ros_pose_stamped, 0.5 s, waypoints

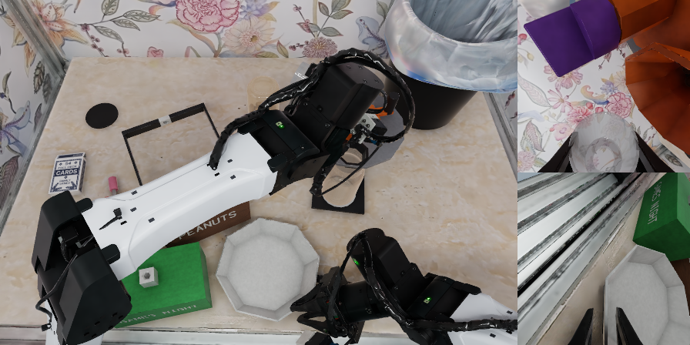R 116 -57 55, -6 77 -63, 71 48 52, 23. L 435 -71 265, 93 -5 -36, -31 42 -85, 50. Camera 3 -1 710, 51 3 -86, 3 -100 -2
right_pose: {position: {x: 0.1158, y: -0.0566, z: 0.0553}, orientation: {x: -0.336, y: -0.839, z: -0.385, w: 0.188}}
right_gripper: {position: 0.0234}
left_pose: {position: {x: 0.4347, y: -0.0709, z: 0.2648}, orientation: {x: -0.432, y: 0.704, z: -0.320, w: 0.464}}
left_gripper: {position: 0.0505}

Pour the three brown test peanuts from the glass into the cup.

right_pose: {position: {x: 0.1155, y: -0.0568, z: 0.0552}, orientation: {x: -0.336, y: -0.839, z: -0.385, w: 0.188}}
right_gripper: {position: 0.0237}
left_pose: {position: {x: 0.4514, y: -0.0188, z: 0.2766}, orientation: {x: -0.513, y: 0.671, z: -0.368, w: 0.390}}
left_gripper: {position: 0.0464}
